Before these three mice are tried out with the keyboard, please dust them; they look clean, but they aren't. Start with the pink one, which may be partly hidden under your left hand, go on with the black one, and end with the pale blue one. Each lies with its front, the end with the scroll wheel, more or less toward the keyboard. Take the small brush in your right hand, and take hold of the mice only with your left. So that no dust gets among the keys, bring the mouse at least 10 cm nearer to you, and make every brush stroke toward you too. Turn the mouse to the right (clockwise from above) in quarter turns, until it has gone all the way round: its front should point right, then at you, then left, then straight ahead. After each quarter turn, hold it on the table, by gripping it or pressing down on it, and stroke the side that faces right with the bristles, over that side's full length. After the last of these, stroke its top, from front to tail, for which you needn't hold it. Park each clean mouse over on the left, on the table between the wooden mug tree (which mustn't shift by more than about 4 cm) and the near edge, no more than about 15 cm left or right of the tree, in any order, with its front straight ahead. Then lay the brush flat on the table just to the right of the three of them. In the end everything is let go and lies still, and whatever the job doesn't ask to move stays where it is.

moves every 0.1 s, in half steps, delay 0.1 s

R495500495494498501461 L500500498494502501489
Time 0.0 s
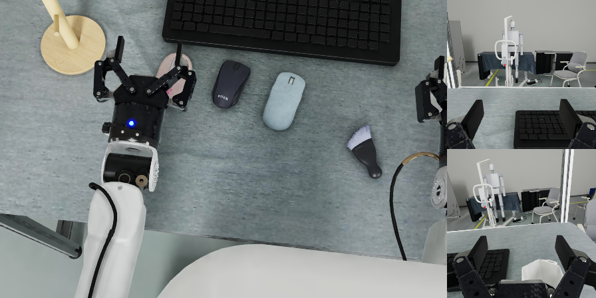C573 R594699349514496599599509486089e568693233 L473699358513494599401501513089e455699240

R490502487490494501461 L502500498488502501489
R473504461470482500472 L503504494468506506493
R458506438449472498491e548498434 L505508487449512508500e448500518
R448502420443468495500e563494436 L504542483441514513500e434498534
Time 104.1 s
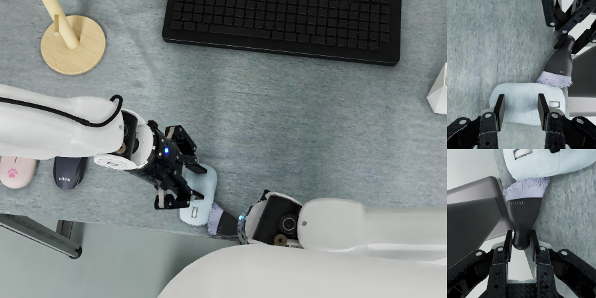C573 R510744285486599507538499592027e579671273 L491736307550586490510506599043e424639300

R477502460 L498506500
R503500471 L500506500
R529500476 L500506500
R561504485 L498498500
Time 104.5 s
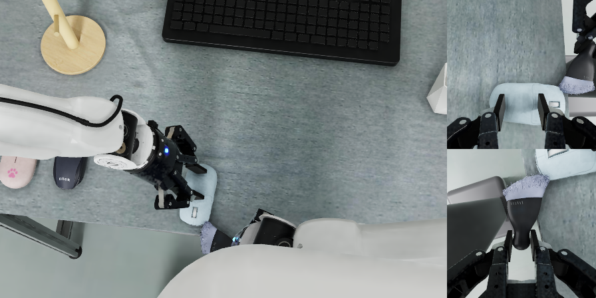C573 R510743278485599507538499593027e581672270 L491736307550586490510506599043e424639300

R573504487 L498490500
R568504500 L498472500500494502500
R558502509 L500458504500486502500
R534500534 L502468504496464502531
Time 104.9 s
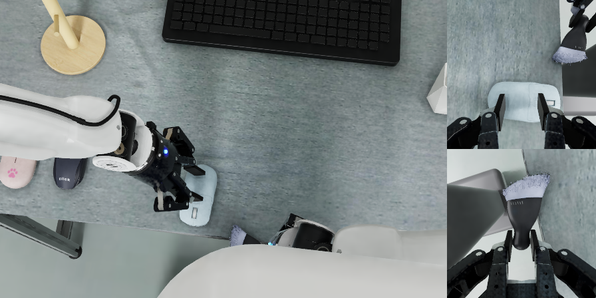C573 R522744277486599506537500593027e591670268 L491732305549587491505507600042e422638300

R517500554e507492505 L500486500491444505531
R508500568e497492510 L499496490487436506520
R510502565 L499498488484432504500
R508500570 L501498488484432500500e469546474
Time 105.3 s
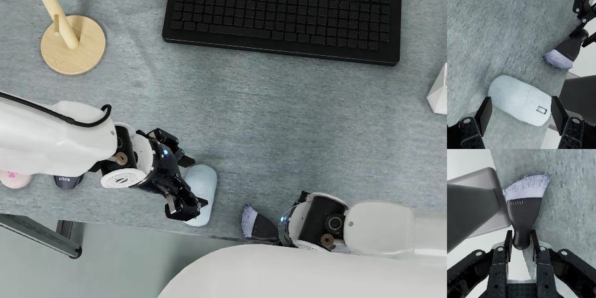C573 R525744287486599506537500593027e593668270 L491730305546589504465514593072e418639298

R506498570 L499498488484430498500e468554470
R506498568 L498500484481430496500
R506498570 L501500488483432494500
R506498566 L501500490487432491500
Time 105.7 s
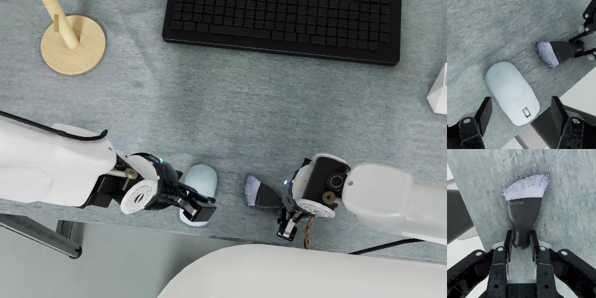C573 R527744301486599506537500593027e590665274 L490730303541590515424525560072e413648293

R505498560 L499500488487432490500
R503498540 L501500488489448491500
R501498522 L501500492493466493500
R499500508 L502498498499482494500
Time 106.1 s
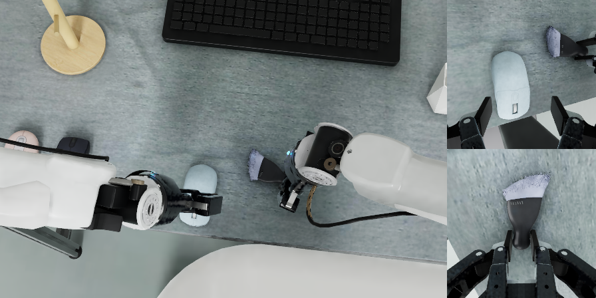C573 R528744311486599506538499593027e587663277 L490730301538589524408533521072e410659286

R498500504 L500498500502494498500
L498498504
L499496508
L501496508
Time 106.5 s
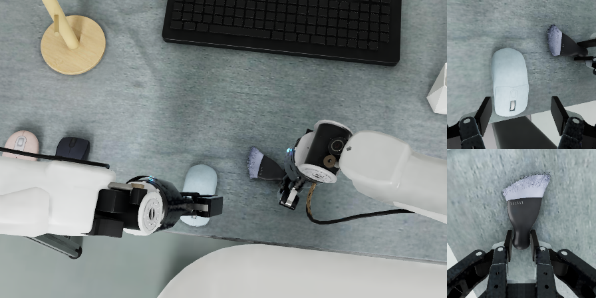C573 R528744311486599506538499593027e587662277 L490731300538589526408534517072e410662283

L501496508
L499498506
hold
hold
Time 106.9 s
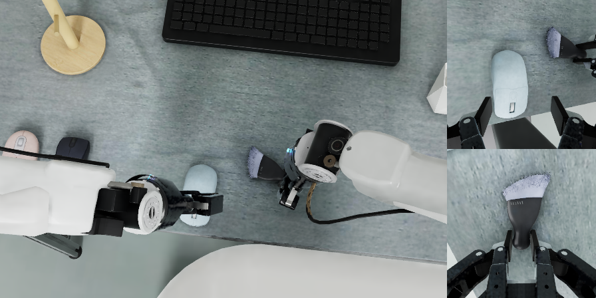C573 R528744311486599506537499593027e587662277 L490730300538589526408534517072e410662284

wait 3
L500500500503500506500
L500500500505498511500
L506500499513498527500
L506504497519496540500
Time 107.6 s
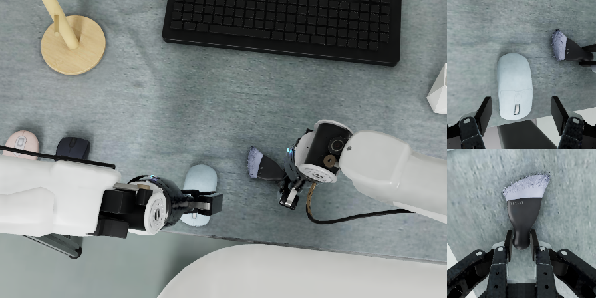C573 R528744311486599506537499593027e587662277 L489731299530591529405527514072e417660288

L505516526526500545500e651422599
L503532538528502545500e643454566
L508544535519504524500e596486529
L510556517505504505500
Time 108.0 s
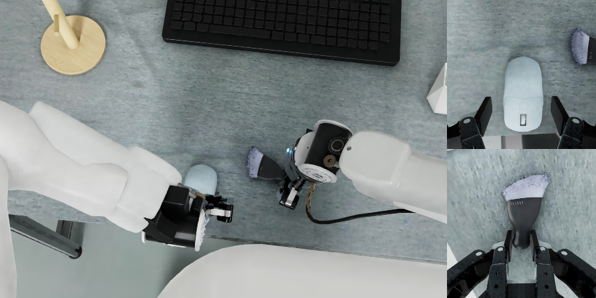C573 R528744311486599506537499593027e587662277 L490738304507590542401501515072e436653299

L501544506
L502526498
L502510498500502500460e521490506
L502504498500502500460e519486508
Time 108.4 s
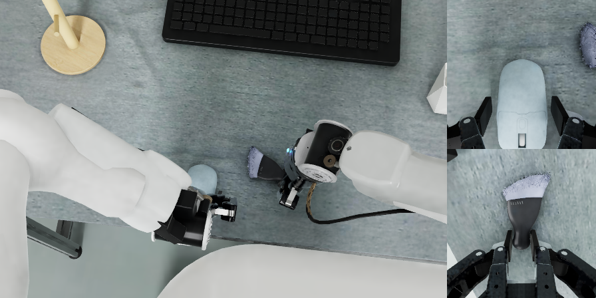C573 R528744311486599506537499593027e587662277 L490745304507591541401501515061e441654300

L502496504502502502460
L502498500500500500460
L502498500500500500460
L502498502500500500460
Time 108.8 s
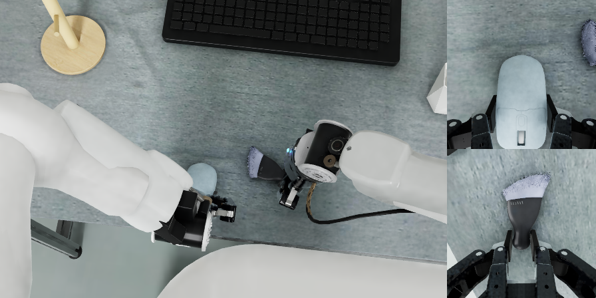C573 R528744311486599506537499593027e587662277 L490744305507591542401500516056e443652300

L502496500500508500490
L502492500500514500490
L502490502500538500490
L504488503500560500490e531428524
